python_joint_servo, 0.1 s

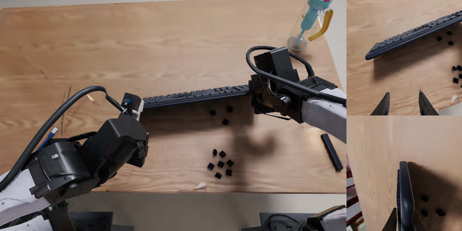R joints 22 88 56 -24 11 101, 371 -197 116, 58 2 -82, -81 -12 -58, 18. L joints -55 63 48 -40 -23 -30, 218 117 174, 63 -21 -75, -30 -95 2, 38. Camera 1 -1 720, 44 5 -90, 1 -100 -6
right.servo_j([0.384, 1.544, 0.980, -0.424, 0.199, 1.767])
right.gripper.move(0.018)
left.servo_j([-0.953, 1.102, 0.835, -0.694, -0.394, -0.517])
left.gripper.move(0.038)

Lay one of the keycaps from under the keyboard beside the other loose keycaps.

right.servo_j([0.366, 1.649, 1.215, -0.618, 0.169, 1.775])
right.gripper.move(0.013)
left.servo_j([-1.128, 1.305, 0.756, -0.430, -0.571, -0.634])
